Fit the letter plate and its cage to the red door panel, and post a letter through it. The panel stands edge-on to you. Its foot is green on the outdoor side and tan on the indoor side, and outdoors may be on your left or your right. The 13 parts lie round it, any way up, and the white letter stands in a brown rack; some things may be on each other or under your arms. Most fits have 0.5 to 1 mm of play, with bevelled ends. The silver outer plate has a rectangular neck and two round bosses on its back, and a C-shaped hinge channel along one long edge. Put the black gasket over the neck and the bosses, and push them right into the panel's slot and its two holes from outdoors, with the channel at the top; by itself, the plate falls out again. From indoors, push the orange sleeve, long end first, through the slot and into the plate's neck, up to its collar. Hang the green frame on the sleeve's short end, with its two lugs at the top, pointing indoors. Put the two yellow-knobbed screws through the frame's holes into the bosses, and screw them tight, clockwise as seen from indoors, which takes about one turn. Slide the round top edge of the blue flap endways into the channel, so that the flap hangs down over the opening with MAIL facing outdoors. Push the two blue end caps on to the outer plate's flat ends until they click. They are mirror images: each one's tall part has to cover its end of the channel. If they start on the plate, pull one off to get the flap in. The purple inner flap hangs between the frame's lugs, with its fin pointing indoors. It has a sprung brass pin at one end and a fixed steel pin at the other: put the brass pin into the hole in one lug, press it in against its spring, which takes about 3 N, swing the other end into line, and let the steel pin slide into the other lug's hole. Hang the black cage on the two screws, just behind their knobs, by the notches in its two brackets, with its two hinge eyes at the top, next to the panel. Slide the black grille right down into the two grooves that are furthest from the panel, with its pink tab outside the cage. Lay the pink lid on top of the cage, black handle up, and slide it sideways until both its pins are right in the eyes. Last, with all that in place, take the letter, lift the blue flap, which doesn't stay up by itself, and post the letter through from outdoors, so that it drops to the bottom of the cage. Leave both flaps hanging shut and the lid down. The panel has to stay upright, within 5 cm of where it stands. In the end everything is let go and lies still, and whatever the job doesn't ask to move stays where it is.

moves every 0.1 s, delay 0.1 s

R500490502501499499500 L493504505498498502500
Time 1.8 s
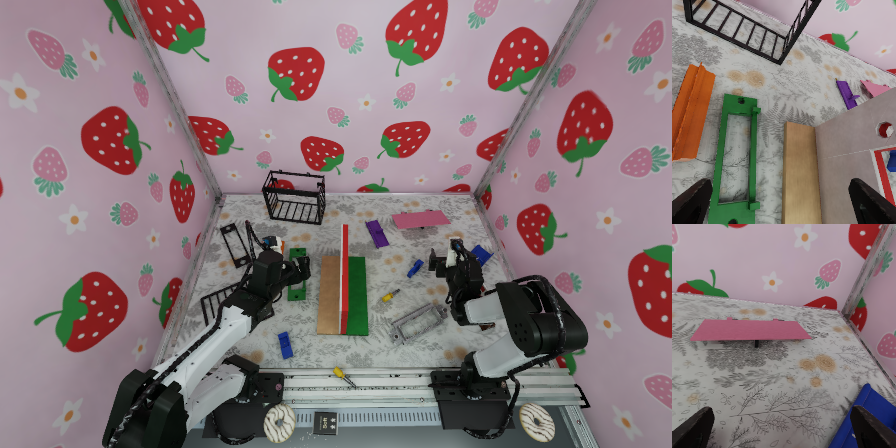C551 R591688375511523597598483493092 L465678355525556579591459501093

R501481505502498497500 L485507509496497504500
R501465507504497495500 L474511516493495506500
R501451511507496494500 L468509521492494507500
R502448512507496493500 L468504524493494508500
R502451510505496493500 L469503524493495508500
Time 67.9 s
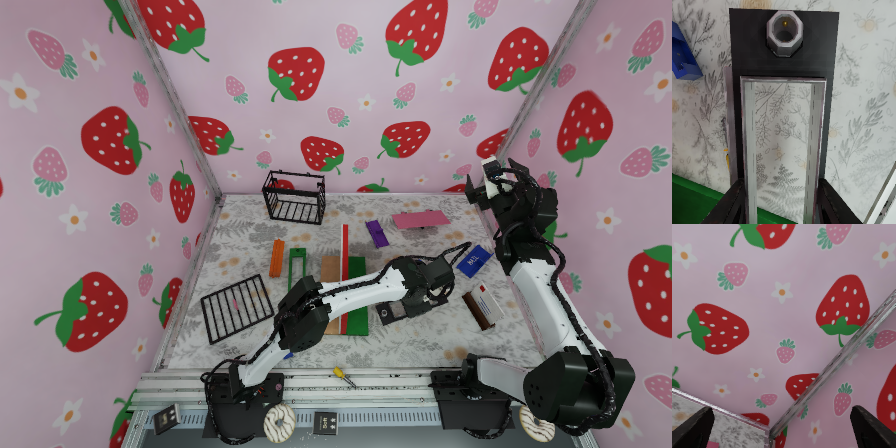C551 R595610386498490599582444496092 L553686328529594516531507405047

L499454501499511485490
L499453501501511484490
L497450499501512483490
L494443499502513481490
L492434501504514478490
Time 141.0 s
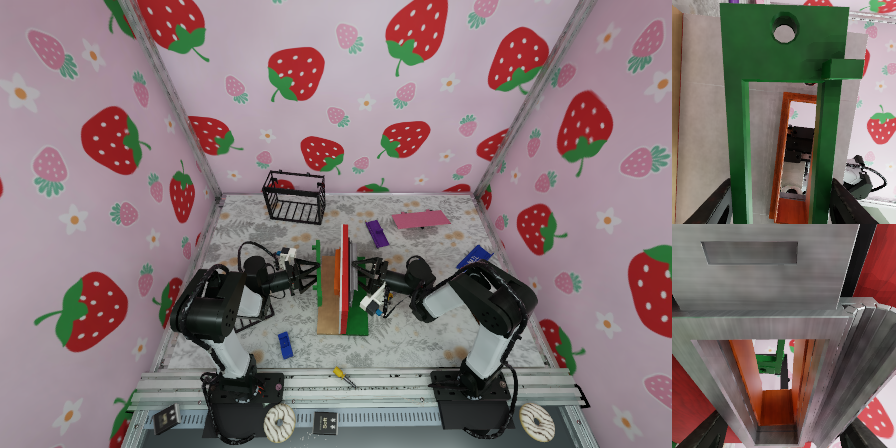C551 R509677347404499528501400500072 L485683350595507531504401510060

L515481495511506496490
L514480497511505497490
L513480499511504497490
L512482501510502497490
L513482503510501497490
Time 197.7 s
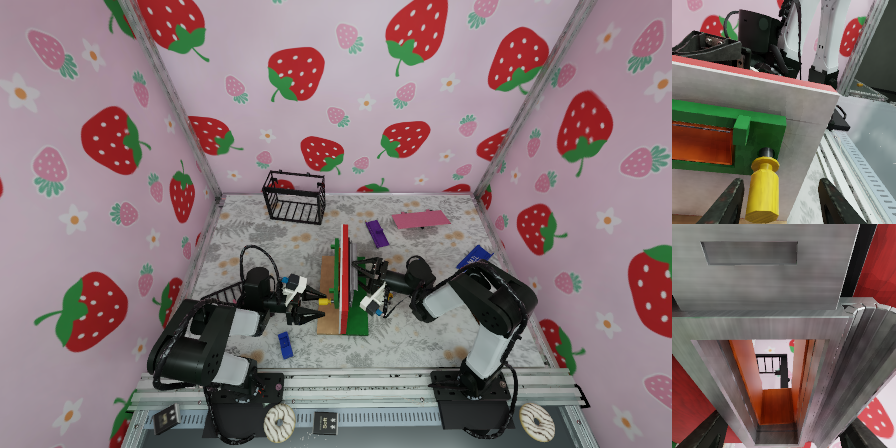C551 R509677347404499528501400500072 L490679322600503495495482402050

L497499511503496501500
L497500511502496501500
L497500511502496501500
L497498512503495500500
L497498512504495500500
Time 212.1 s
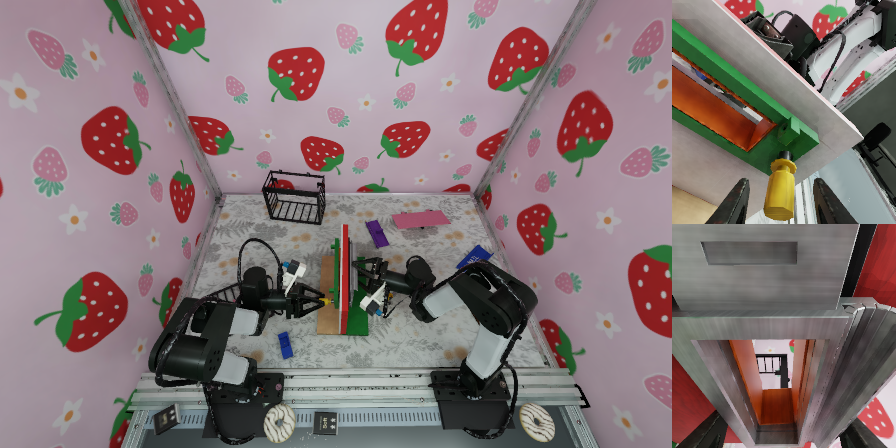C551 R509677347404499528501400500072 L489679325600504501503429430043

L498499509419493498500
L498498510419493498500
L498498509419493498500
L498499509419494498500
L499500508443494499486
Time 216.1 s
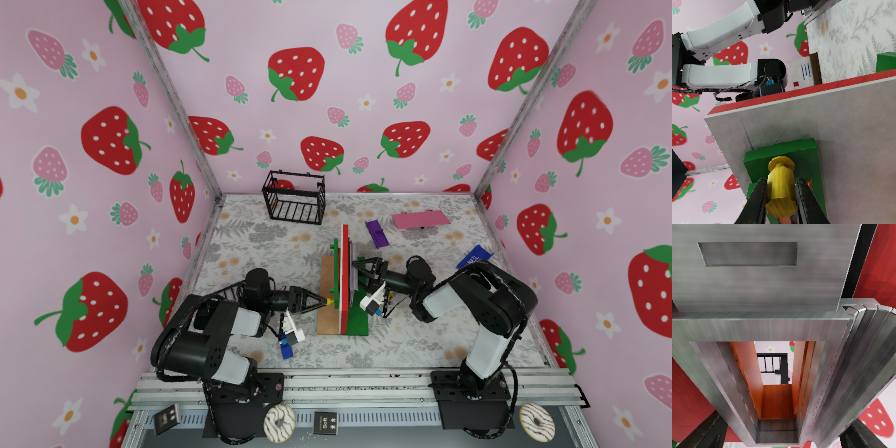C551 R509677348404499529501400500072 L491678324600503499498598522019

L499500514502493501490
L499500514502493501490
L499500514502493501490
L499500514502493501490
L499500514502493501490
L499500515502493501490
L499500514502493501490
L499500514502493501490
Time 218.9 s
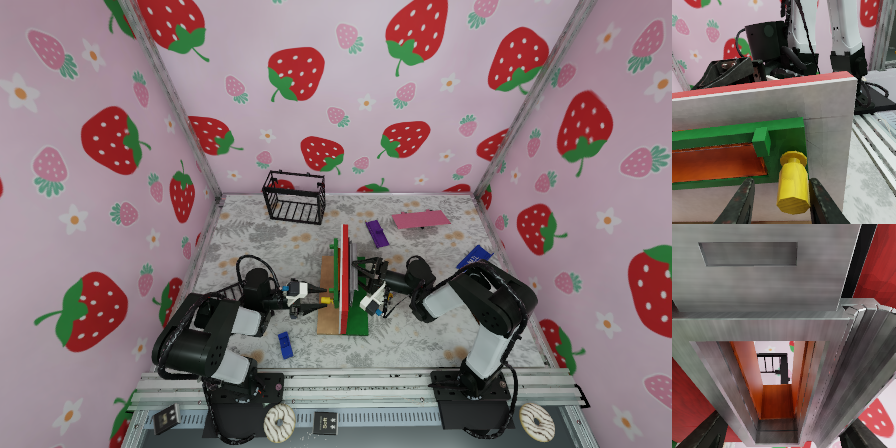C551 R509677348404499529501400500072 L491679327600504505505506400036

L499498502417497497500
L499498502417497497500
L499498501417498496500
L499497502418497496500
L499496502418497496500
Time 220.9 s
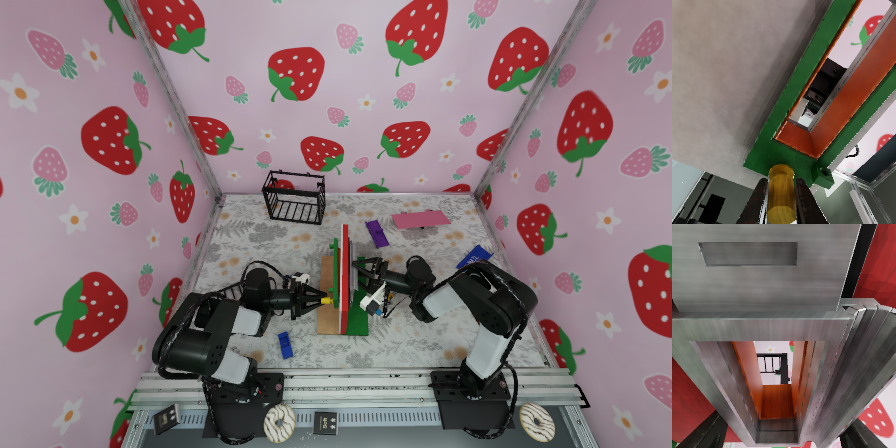C551 R509677348404499529501400500072 L491679326600504505502408539018

L501497502583503503490
L501499502584503503490
L501502501584503504490
L500504501583503504490
L500506502582502505490
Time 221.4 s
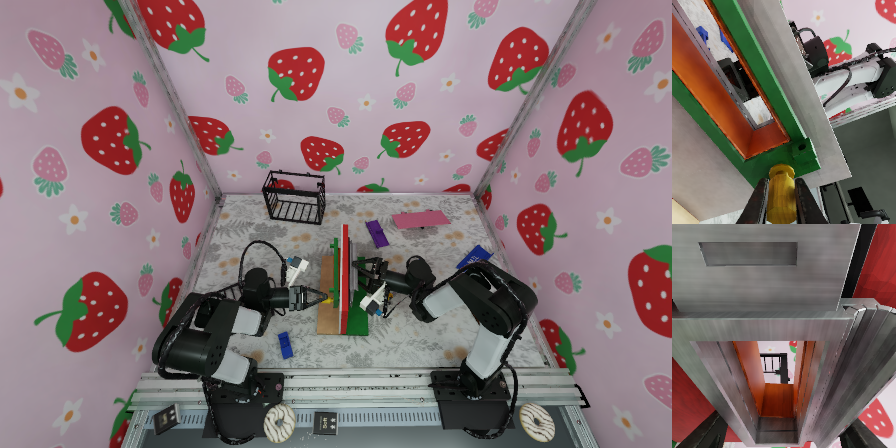C551 R509677348404499529501400500072 L491677326600502503504417445018

L500508503581501505490
L500509504580500504490
L500509506580499504490
L499510507580498504490
L499510509580497504490
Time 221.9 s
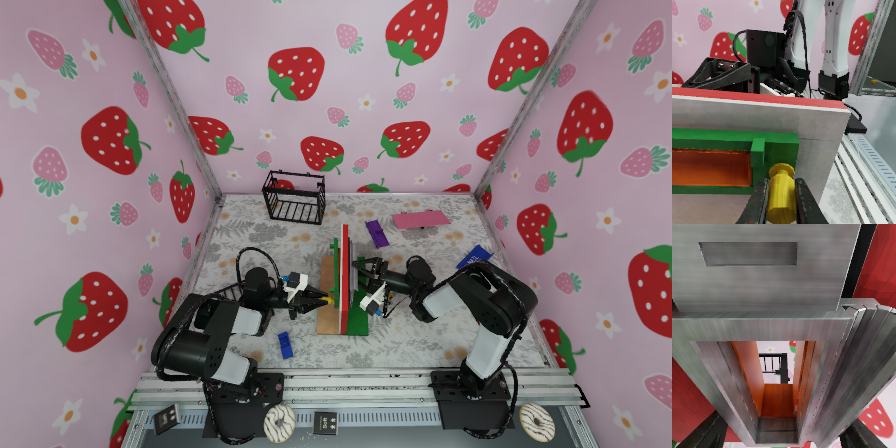C551 R509677348404499529501400500072 L492676325600502499499503400018

L499510510580496503490
L499509512580495503490
L499509513581494503490
L499507514582494503490
L498506515583494502490
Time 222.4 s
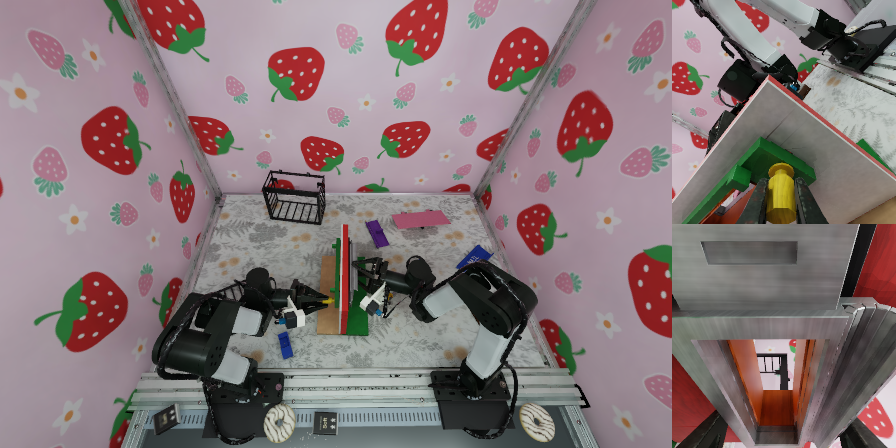C551 R509677348404499529501400500072 L492677323600502496496583445018

L498504516585494502490
L500500500500500500490
L500500500500500500490
L500500501495500500490
hold
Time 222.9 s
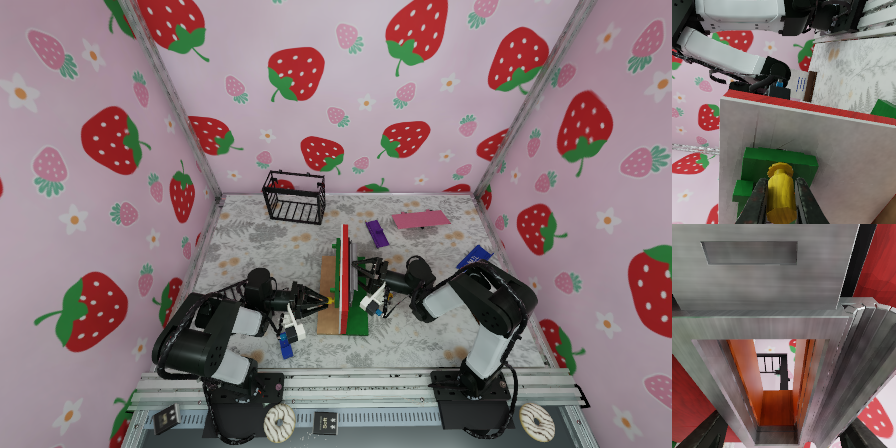C551 R509677348404499528501400500072 L492678323600503496497598481018

hold
R503506505497503499520 L500499500500500500528
R505513510495506497520 L500499498501501500528
R505513510495506497518 L500499498501501500520
R506520511493507495500 L500499497
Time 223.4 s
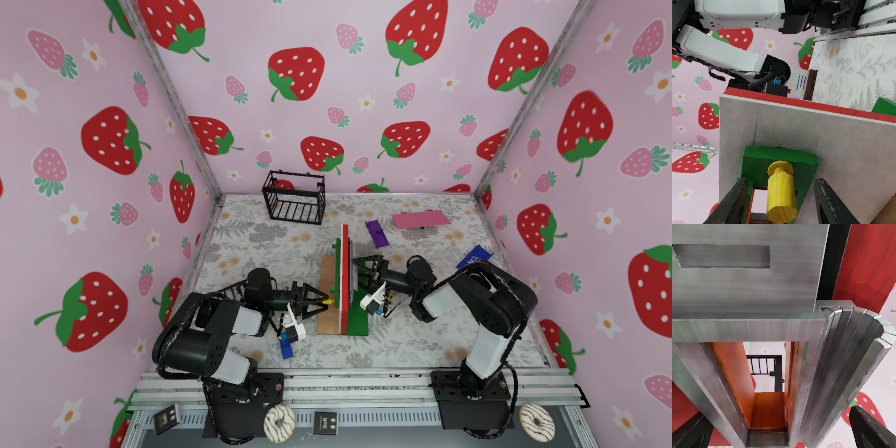C551 R509675347404496528503400498090 L492678323600503497497598483045

R506521510492507494500 L499500497496502500500
R505521510493506494500 L499500497492502501500
R510522508493506494500 L498500497485502502500
R516522506493506494500 L497499497480501503500
R524522502493506494500 L496499498476501503500
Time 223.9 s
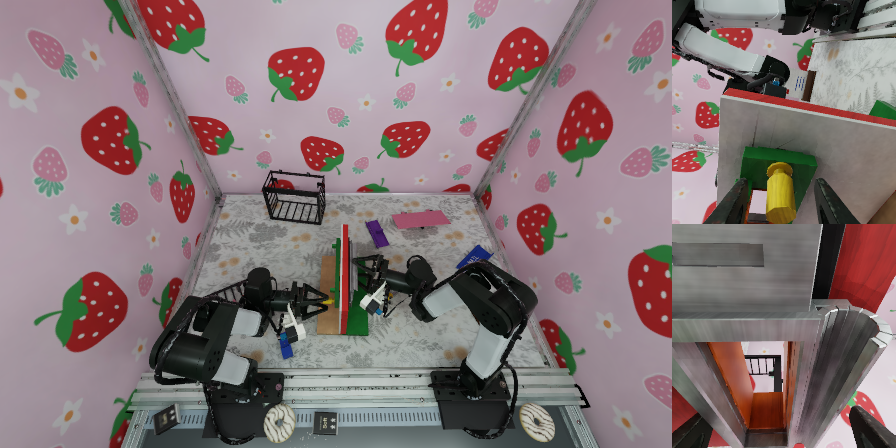C551 R509675347404496527503400498091 L492678323600504497496597478045

R532522499492506494500 L495501499473501503500
R537523500489507492500 L495503498471501504500
R538525502485508489500 L496502497470501503500
R531529507479510485500 L496500495471501503500
R523538509473511482500 L496501495471501503500
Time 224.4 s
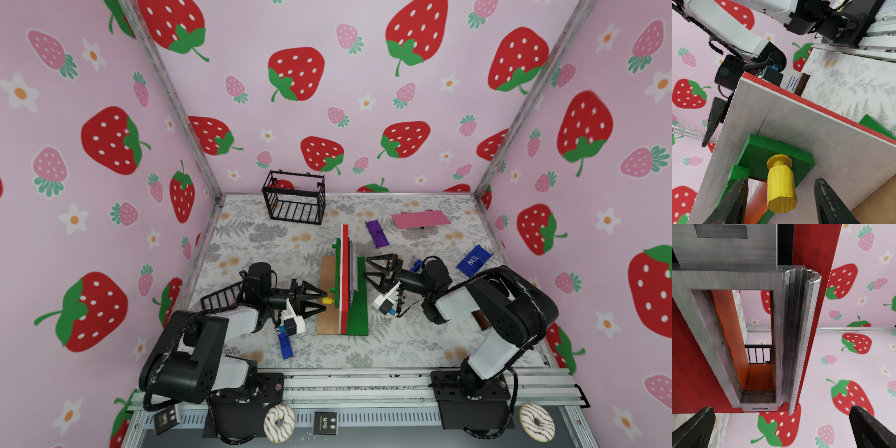C551 R519671347405496531503400497091 L491678324600507498492588454045

R519549509468511478500 L496499496471501502500
R520556511465513476500 L495498496471500502500
R525559510464514474500 L495498495470500502500
R528561506464514472500 L495496495471500502500
R531563500464514471460 L496496495471500502500
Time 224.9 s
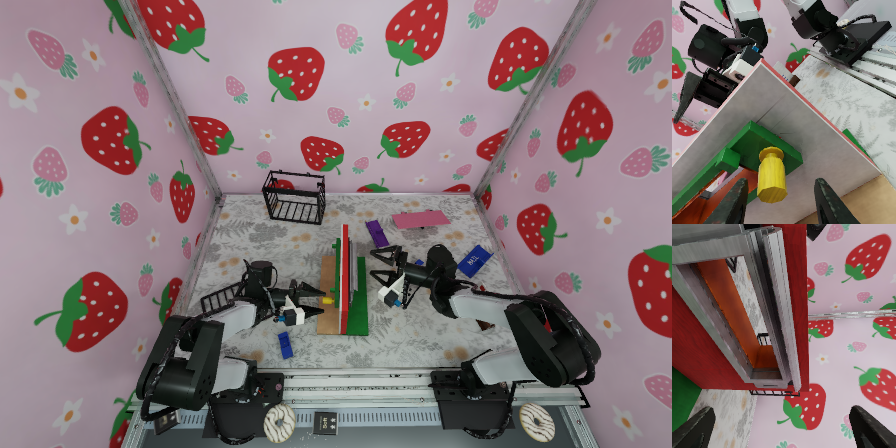C551 R523671350408515536491402516091 L489679324599511497490570430045

R533563495464513471460 L496496495471499502500
R536564490463512470478 L495496494471499502500
R538562487464511470500 L495496496472498502500
R539559483464509470500 L494495496472498502500
R539557479464508470500 L494496496472498502500
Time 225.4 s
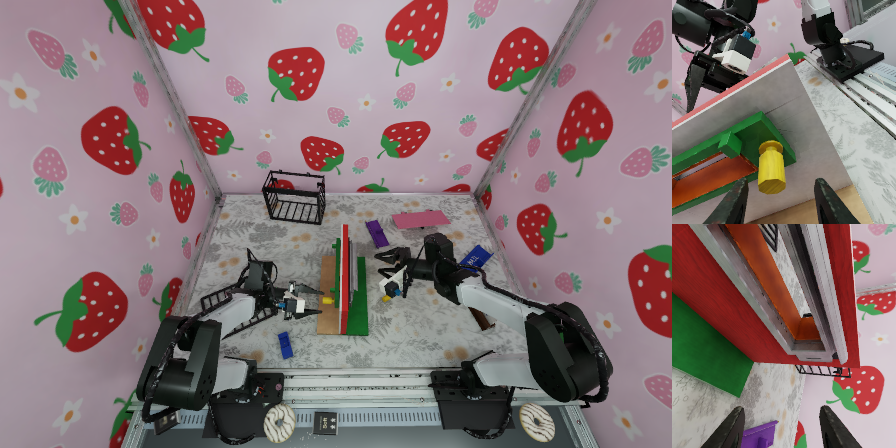C551 R529677353418543537474414543050 L488679324599514496490547412045

R540556476464507470500 L494496496471497502500
R540558473462506470500 L494497495471497503500
R541558471461504470500 L494497495471497503500
R541555470461503470500 L494496496471497503500
R541551469462501470500 L492496496471496504500
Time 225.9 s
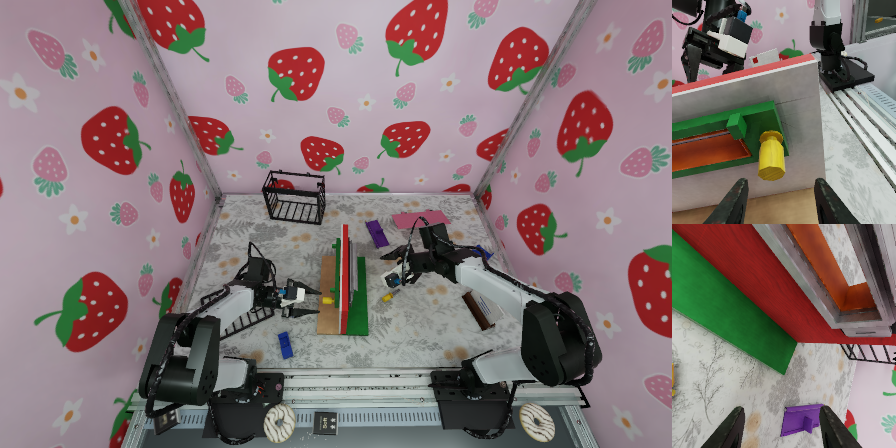C551 R535684355431567527461435565050 L486679324598519496492521402045

R541549467462500471500 L491496495472496504500
R542547466461499471500 L492495495475496504500
R542546465460498472500 L493495494478497503500
R539545463462497474500 L496495493484498501500
R536543460464496476500 L497494495488499499500
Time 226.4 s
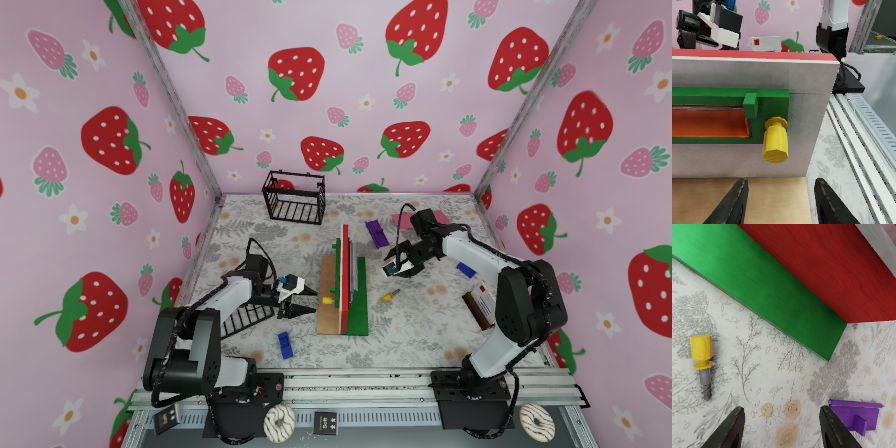C551 R541692358447584507452463580050 L483680324597525496496497400045

R533538457468496479500 L499494496492499498500
R529532457473496482500 L499493497494499498500
R526527457477496485500 L499492498495499497500
R523525458480497487500 L500492498496499497500
R521525459481497487500 L500492498496499497500
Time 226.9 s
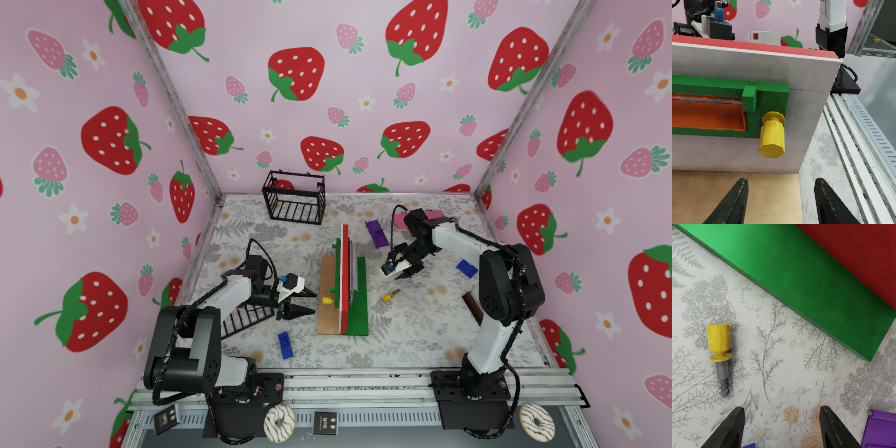C551 R544700358455589495449479583050 L483680323596526495497491400045

R520527459481497488500 L500492498496499497500
R521530458480497488500 L500491498497500497500
R521529458480497488500 L500491498497500497500
R521526458480497488500 L500491498497500497500
R521523458481497488500 L500491498497500497500
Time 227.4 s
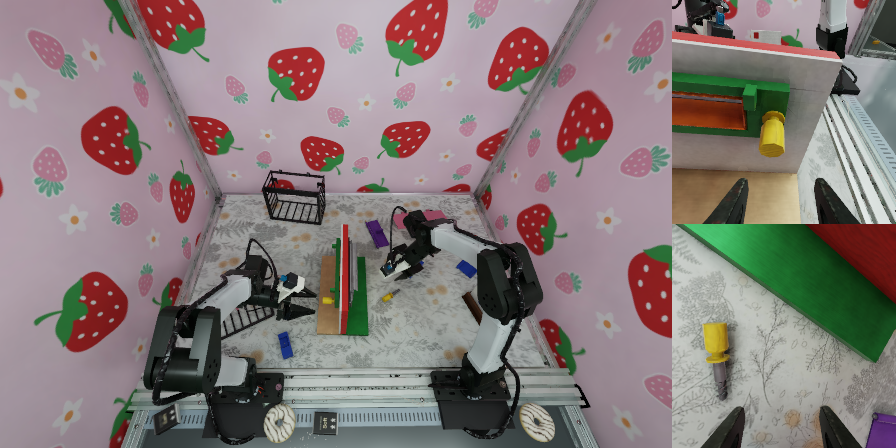C551 R543702358456589495448479583050 L483680323596527495498490401045

R522521458481497488500 L500491499498500496500
R522521458481497488500 L500491499498500496500
R523521458481498488500 L500491499498500496500
R523521458481498488500 L500491499498500496500
R523521458480497488500 L500491499497500496500
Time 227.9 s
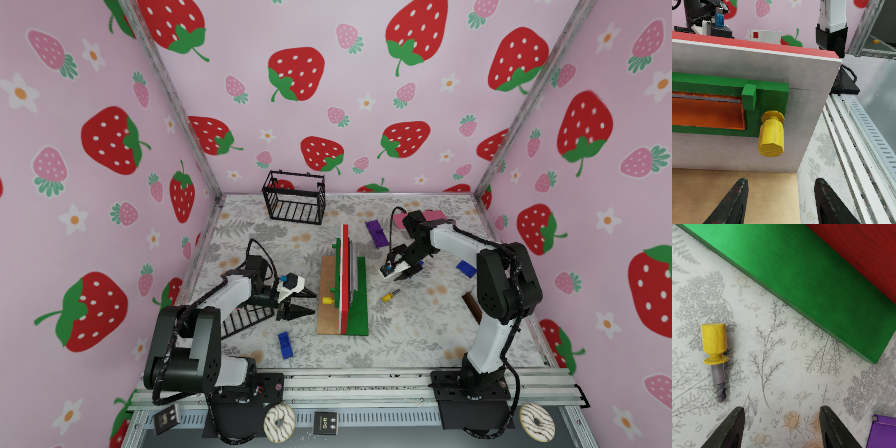C551 R543702358456589495448478583050 L483680323596527495497490401045

R522520459481498488500 L500491499497499496500
R522520459481497488500 L500491499497499496500
R522520459481498488500 L500491499497499496500
R522520459481498488500 L500491499497500496500
R522520459481498488500 L500491499498500496500
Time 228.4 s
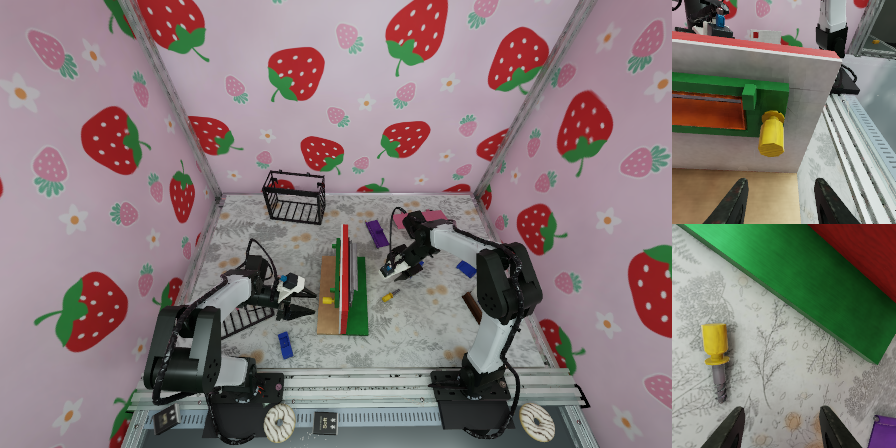C551 R543702358456589495448479583050 L483681323596527495497490401045

R522520459481498488500 L500491499497500496500
R522520459481498488500 L500491499497499496500
R521518460481498489500 L500491499497499496500
R518512464483498491500 L500491499497499496500
R513505471486498493500 L500491499497500496500
R511500475488498495500 L500491499498500496500
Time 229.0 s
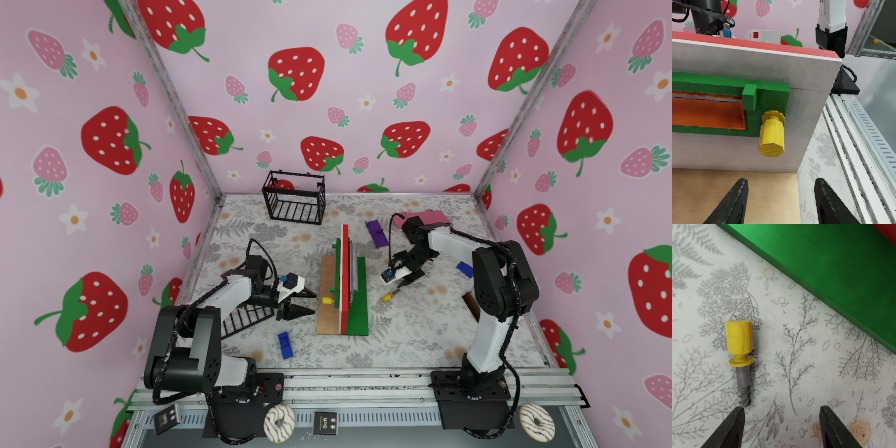C551 R546707354461592489447488584050 L483681323596527495497490401045

R510500476489498496500 L500491499498500496500
R509500477489498496500 L500491499498500496500
R509500477489498496500 L500491499498500496500
R508499477489499496500 L500491499498500496500
R508499477489499496500 L501492500498500496500
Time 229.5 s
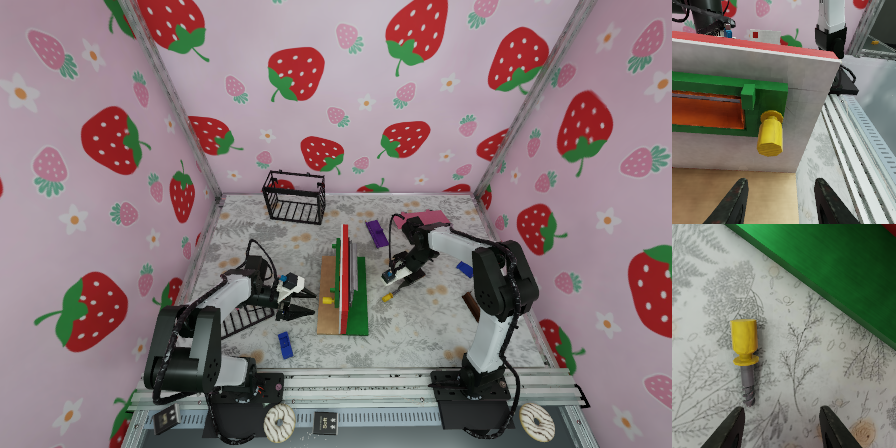C551 R547707354462592488446489584050 L483680323596527494497489401045

R508499478489499496500 L501492500498499496500
R508499478489499496500 L501492500498499496500
R508499478489499496500 L501492500498500496500
R508499478490499497500 L501492499499500496500
R508499478490499497500 L501492499499500496500
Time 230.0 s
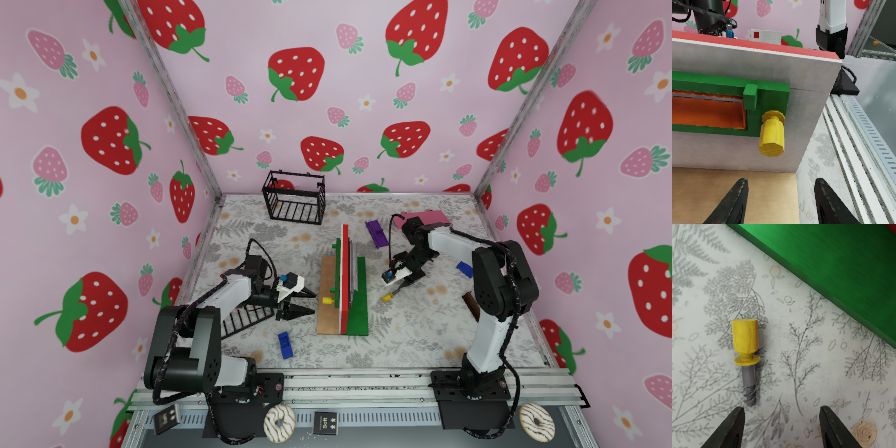C551 R547707353463592488446489584050 L483680323596527495498489401045

R507499479490499497500 L501492499498500496500
R507499480490499497500 L501492499498500496500
R507499480491499497500 L501492499498500496500
R507499481491499497500 L501492499498500496500
R507499481491499497500 L501492499498500496500
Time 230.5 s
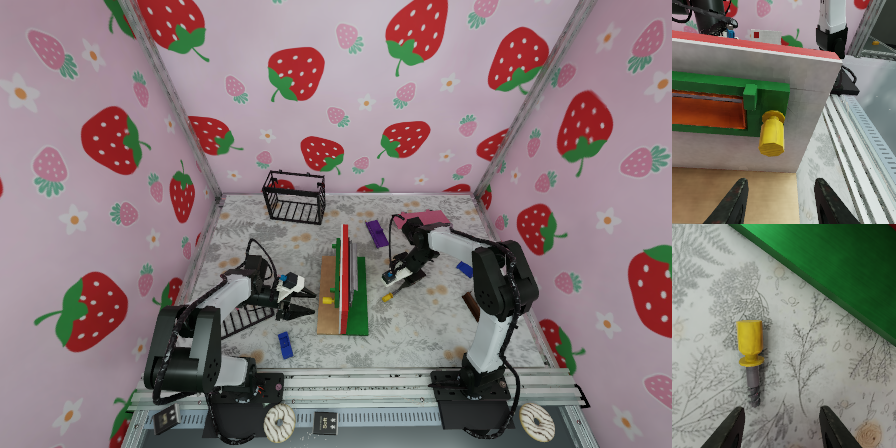C551 R547707353463592487446491584050 L483680323596527495498489401045

R507499481491499497500 L501492499499500496500
R507499481491499497500 L501493499499500497500
R507499481491499497500 L500494500
R507499481491499497500 L500495500
R506499483492499497500 L500495500
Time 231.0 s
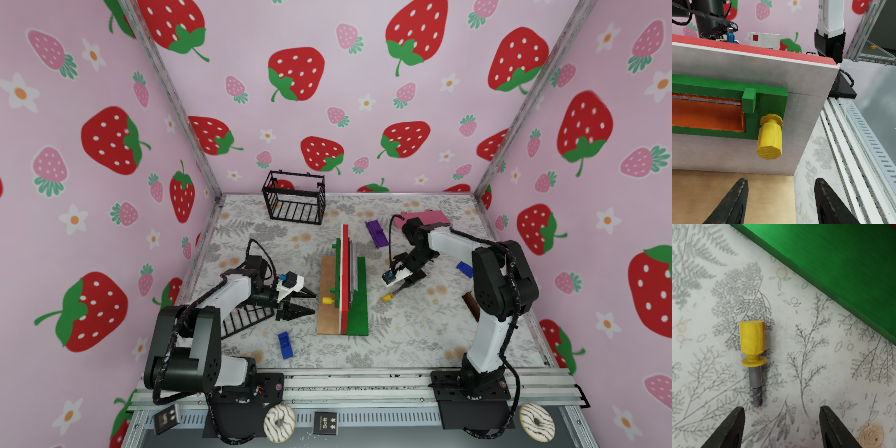C551 R547707352464592486446492584050 L483679323597525494497487401045

R505499486493499498500 L500496500
R504499490495499499500 L500496500
R503499492496500499500 L500496500
R502498493497500499500 L500496500
R501498493497500499500 L500496501
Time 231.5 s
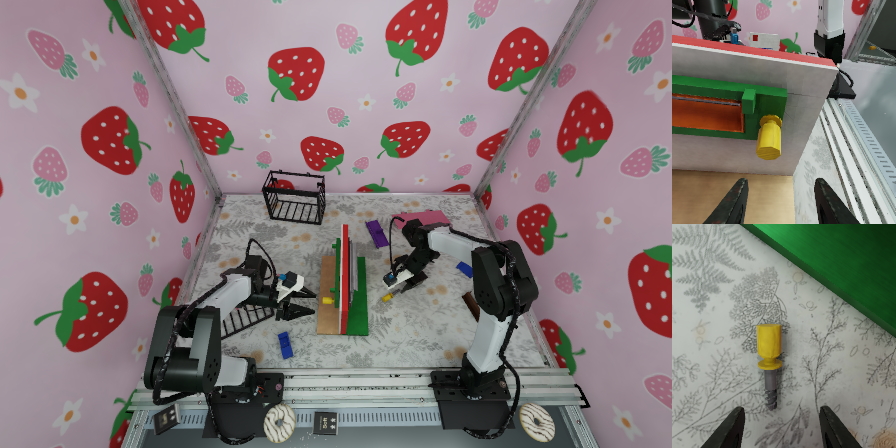C551 R548708349465592482445496583050 L483679322597525494497487401045

R502498494497500499500 L500497501
R502498494497500499500 L500497500
R502498494497500499500 L500498500
R502498494497500499500
R502498494497500499500
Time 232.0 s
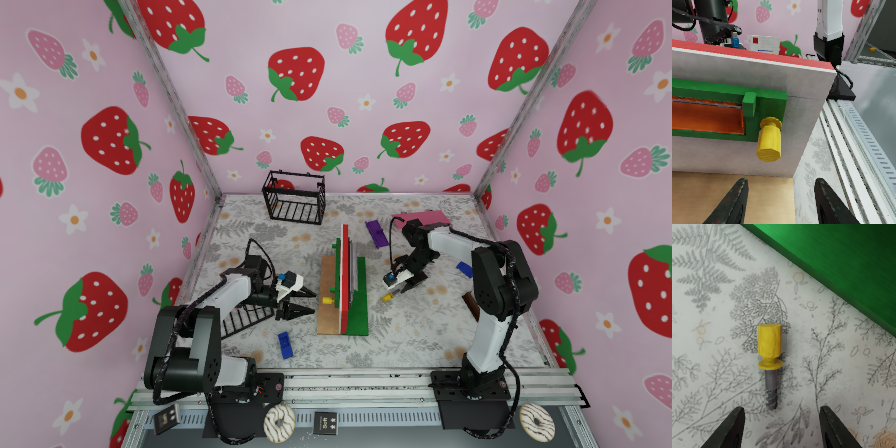C551 R548708349465592482445496583050 L483679323597524494497487401045

R502498494497500499500
R502498495
R501499497
hold
hold
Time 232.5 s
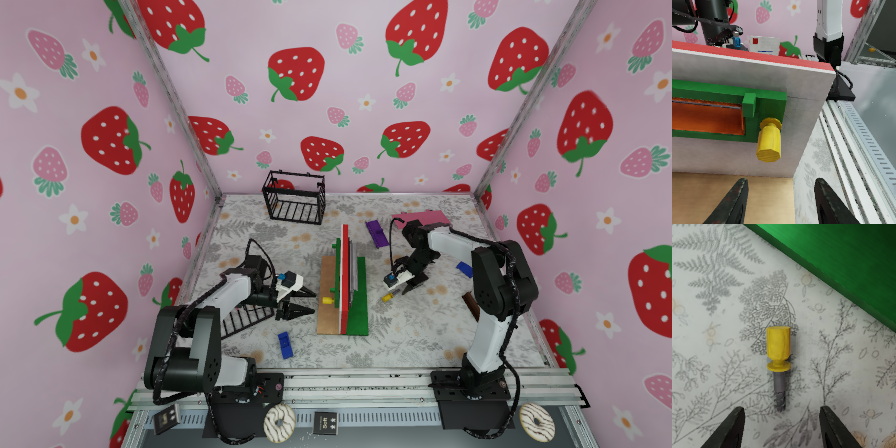C551 R549707348466592479445499584050 L483678323597524494497487401045

hold
R499503500
R498507499
R497510498
R496514497
R497513497
R497512497
R497511498500500500500
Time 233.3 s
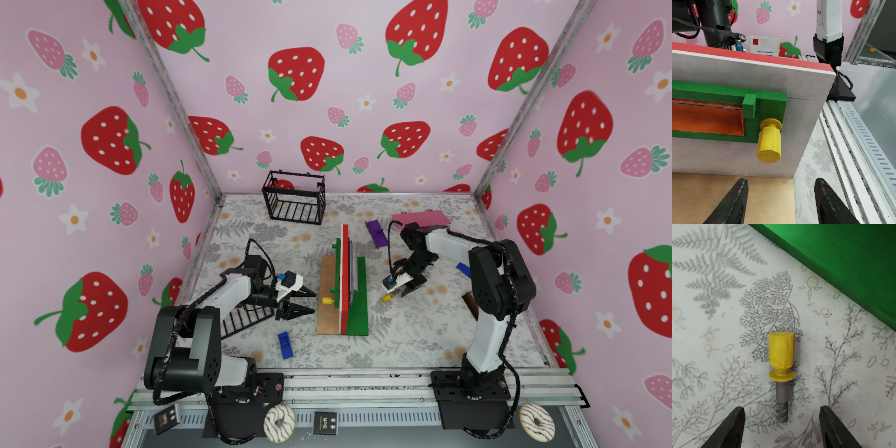C551 R548710347466592478444499583050 L483678323597524494497487401045

R497512498
R497513498
R497513497
R497512497
R498509498
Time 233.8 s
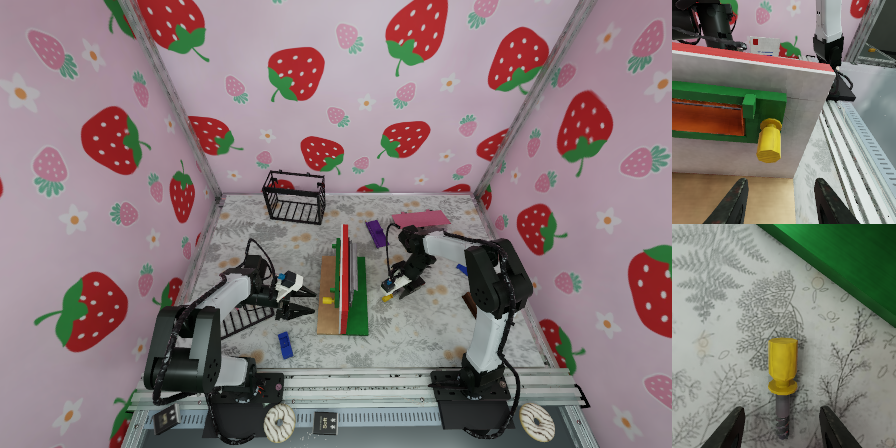C551 R547713346467592478443499582050 L483678323597524494497488401045

R499507499
R499505500
R499505499
R499504499
R499504499
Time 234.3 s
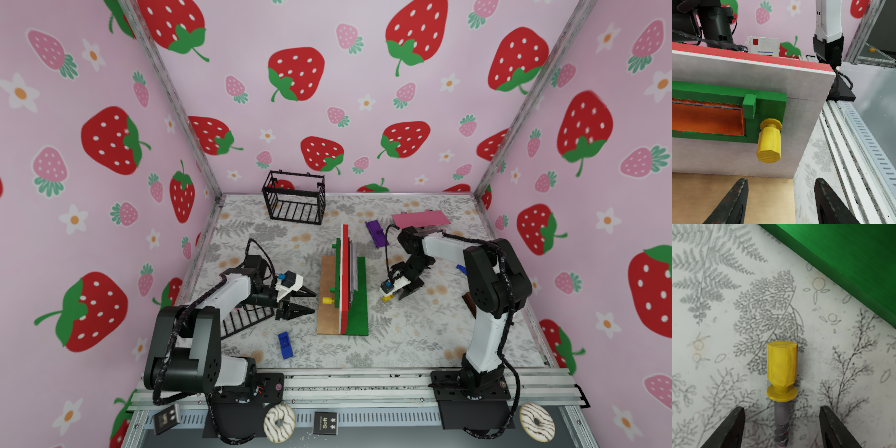C551 R547714346467592478443499582050 L483678323597524494497488401045

R500505499
R500505499
R499504499
R499504499
R500504499
R500504499
R499504499
R499504499
R500504499
R500504499
R499504499
R499504499
R499504499
R500504499
R500504499
R500503499
R500503499
R500503499
R500503499
R500503499
R500503499
R500503498
R500502499
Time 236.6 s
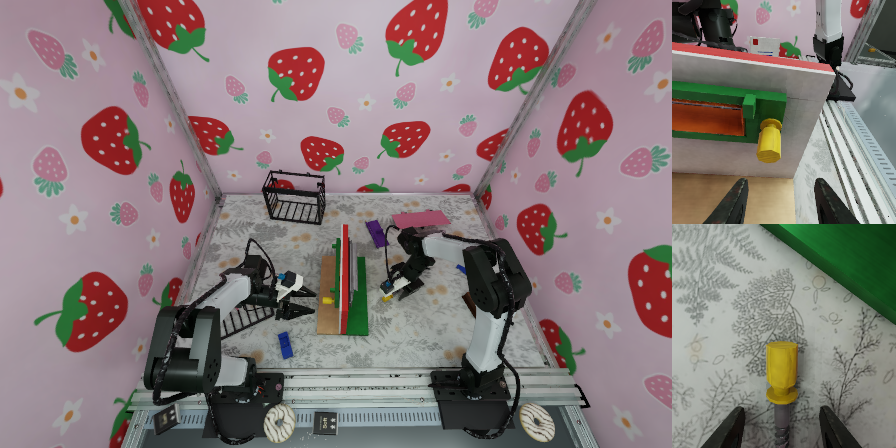C551 R547715346466592478444499583050 L483678323597524494497488401045

hold
hold
hold
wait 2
R499500500500500499460 L498496506498498501500
R499500500500500499460 L496492511495496502500
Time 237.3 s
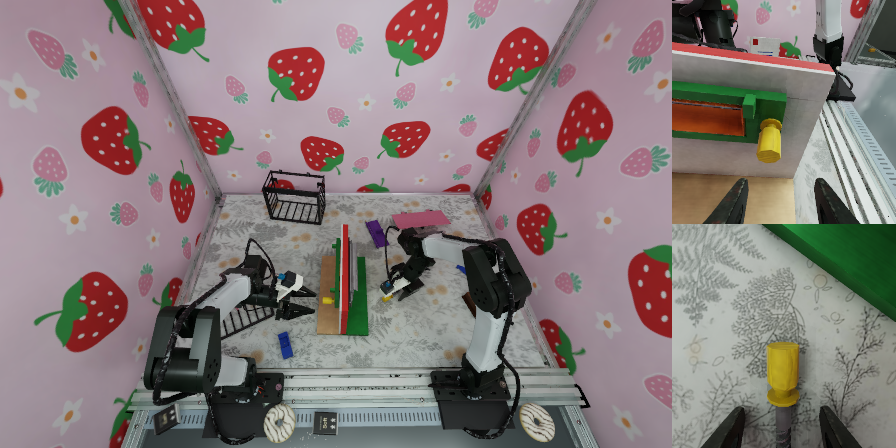C551 R547715346466592478444499583031 L483678323597524495497488401045

R499491500500500499475 L491484523490493503500
R500482501500500500495 L488479530485490505500
R500468498500500499500 L484476535480488506500
R499455496500500499500 L483479535475487507500
R497445494500502498500 L483485531473487507500
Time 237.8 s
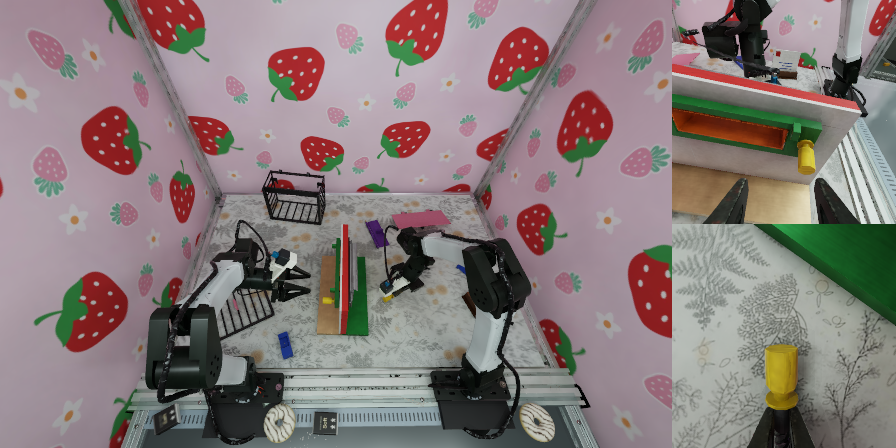C551 R547713345468592476444501583010 L479667334597525504508481402045

R495440492500504498491 L485489527474488507500
R495444490498506498491 L487493523476489507500
R494447494498509500491 L487493523478489506500
R493448501498511502491 L487493524479488506500
R490446507498512504491 L486493525480488505500
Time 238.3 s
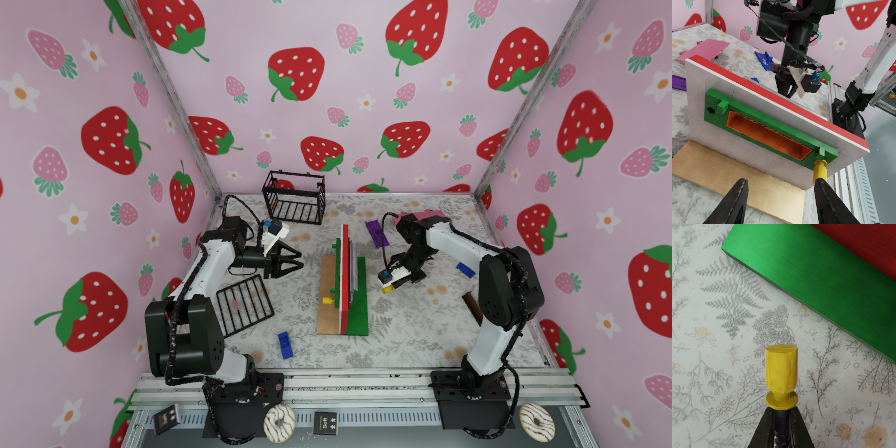C551 R544695345468592478449502586010 L473657346595530511523461411045

R486445511499512507492 L487493526480488505500
R483446513499513509492 L487494527481487505500
R482449513498513510491 L487494528481487504500
R486463507497510508491 L490499520485490504500
R484467509496510509492 L492502520487491504500
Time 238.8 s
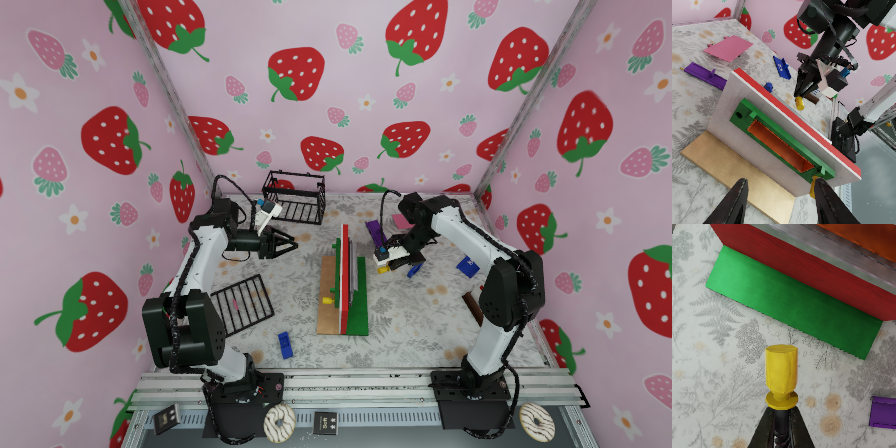C551 R539678352460591486461497592010 L469650355592534519535446423045

R483468511495511510492 L495504519487491503500
R478461519496513512492 L496502523488490503500
R474457521497513513492 L501505521492492504500
R472457521496514514491 L505509518495495504500
R472459519495514514491 L509513515497497504500
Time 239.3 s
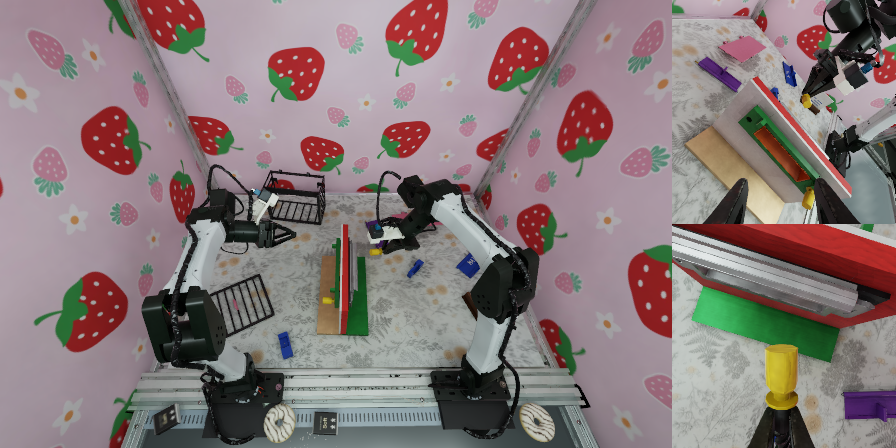C551 R532667359450586491474496597010 L468647360590536523542437435045

R468462517494514515491 L507512512499498504500
R464463516493513516491 L504513511500498504500
R460465515493512516491 L500513509500498504500
R455469511493511516491 L500514507499498504500
R453474507492510515491 L500514506499498504500
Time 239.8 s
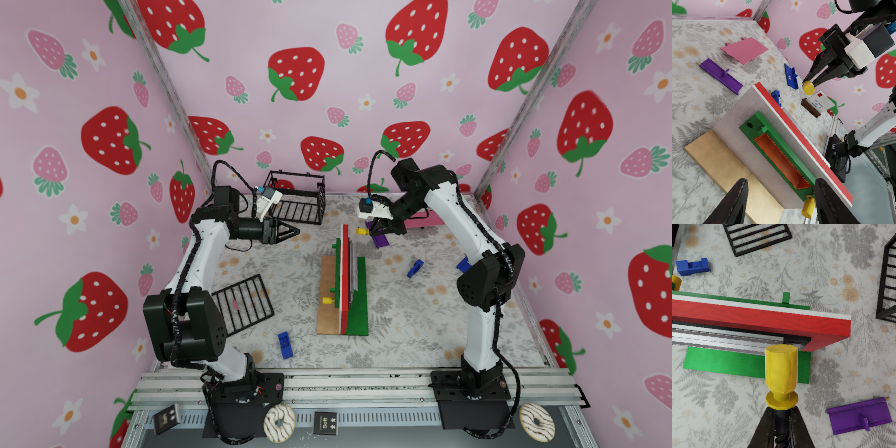C551 R521657367439579495492500600010 L470647361590536523542436436045

R450475506492509515491 L500514506500499504500
R448479505494507515491 L500514506500499504500
R448484503496506515491 L500513506500499504500
R449488500497505514491 L500513506500499503500
R462487502499503513491 L500513506500499504500
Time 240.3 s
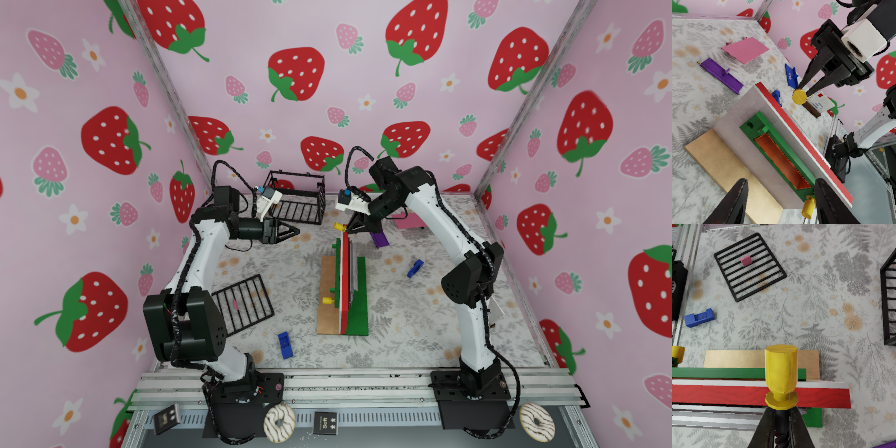C551 R504655367431572493501511599010 L470647362590537524543436436045

R467490502501502512491 L500513506500499504500
R471493502502500512491 L500513505500499503500
R472496501502500511491 L500513505500499503500
R473489501505499512491 L500513505500499504500
R474484500506498513491 L501513505500499504500
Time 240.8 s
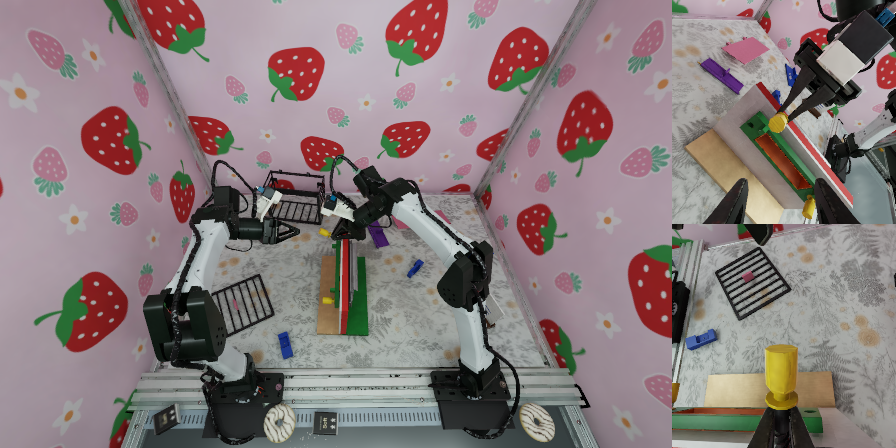C551 R494661365428569491504516599010 L470647362590537524543436436045

R479480500506498512492 L500512505500499503500
R483477502507498512491 L500512505500499503500
R486476502507498512492 L501512505500499504500
R486478500507498511491 L501512505500499503500
R487478498507497511491 L500512505500499503500
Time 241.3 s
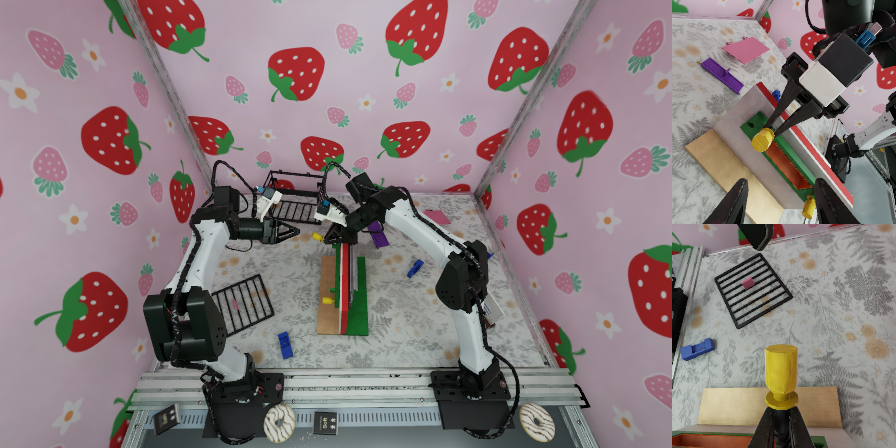C551 R489665365426567491503517599010 L470647362590537524543436436045

R487474498508497512491 L500512505500499504500
R489471499509497512491 L500512505500499504500
R491468500508498511492 L500512505500499504500
R493467500508498510492 L500512505500499504500
R494467500507498509491 L500512505500499504500
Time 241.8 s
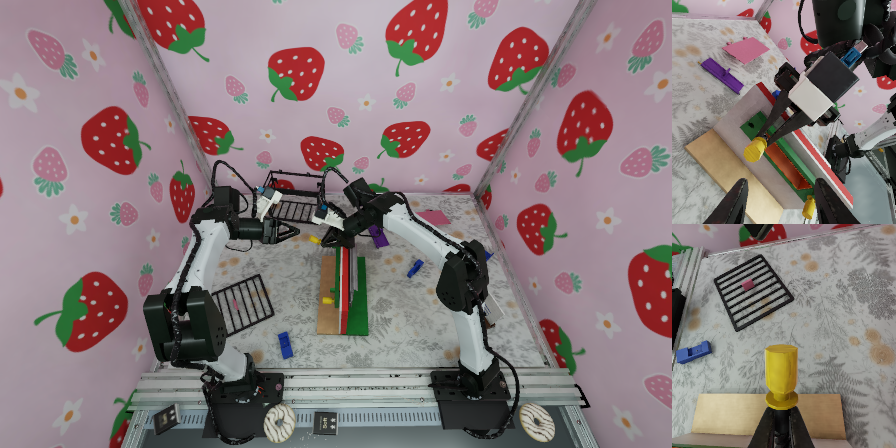C551 R487667364425565491502516599010 L470647362590537524543436436045

R494468500507498509492 L500512505500499503500
R494468500507498509491 L501511504
R494468500507498509492 L501509504
R494468500507498509491 L501506503
R495468500507498509491 L501505503
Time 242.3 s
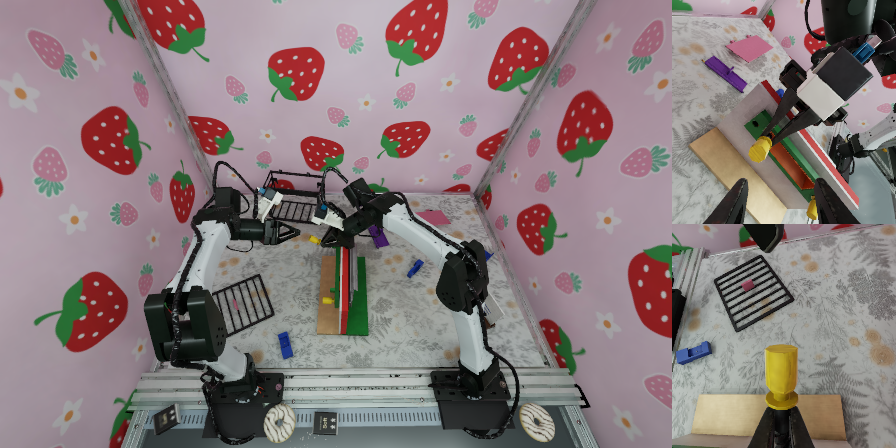C551 R487667364425565491502516599010 L470649362589538524544437437045

R495468500507498509492 L500505502
R495470499506498509492 L500505502
R496472499506498508492 L500506502
R496475499505498507492 L500505502
R497476499505498507492 L500505502
